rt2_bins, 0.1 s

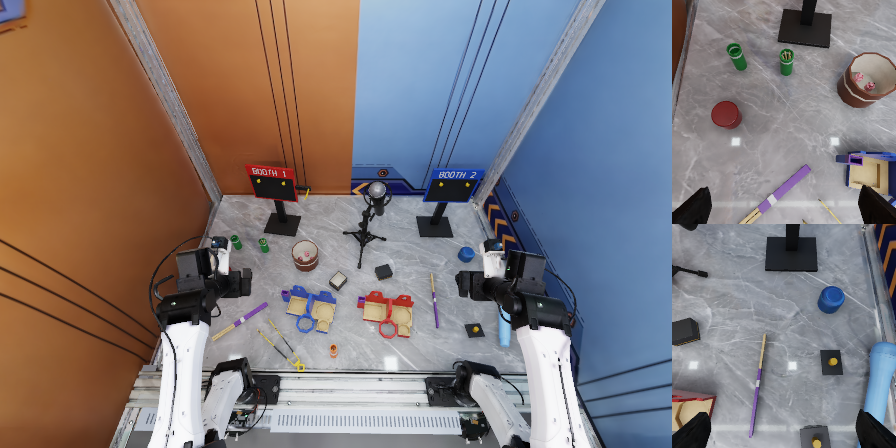R 235 -329 219, 66 0 -75, 0 -100 0, 93. L 237 330 220, 67 0 -74, 0 -100 0, 93. Camera -122 41 892, 63 1 -78, 1 -100 -1

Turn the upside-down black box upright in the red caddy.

0 128 128 128 129 128 128 0 129 126 128 128 128 127 0
